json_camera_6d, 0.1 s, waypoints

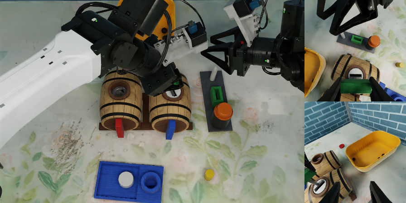R 129 -121 691, -84 -19 50, 50 -63 59, 47. L 45 -52 651, 56 19 81, 36 82 -44, 44. Camera 730, 0 -46 -89
{"right": {"position": [0.129, -0.121, 0.691], "rotation": [-0.204, -0.748, -0.631, 0.498, -0.634, 0.591], "gripper": 0.047}, "left": {"position": [0.045, -0.052, 0.651], "rotation": [0.751, -0.533, -0.389, 0.356, 0.823, -0.443], "gripper": 0.044}}

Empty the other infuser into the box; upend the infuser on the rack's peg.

{"right": {"position": [0.130, -0.121, 0.692], "rotation": [-0.201, -0.751, -0.629, 0.506, -0.629, 0.590], "gripper": 0.048}, "left": {"position": [0.048, -0.055, 0.646], "rotation": [0.748, -0.518, -0.415, 0.330, 0.833, -0.444], "gripper": 0.000}}
